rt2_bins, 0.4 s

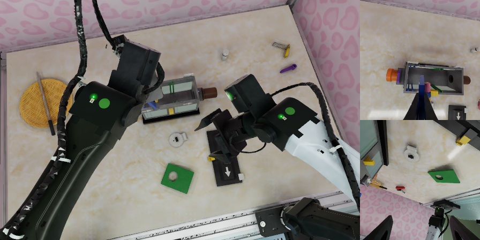R 253 -90 166, 2 61 -80, -91 -31 -26, 75. L 418 41 234, 56 -12 -82, 5 -98 18, 7. Camera 156 3 767, 27 -6 -96, -21 -98 0

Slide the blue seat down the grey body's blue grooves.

0 128 128 128 128 127 128 55 140 129 125 139 131 122 255
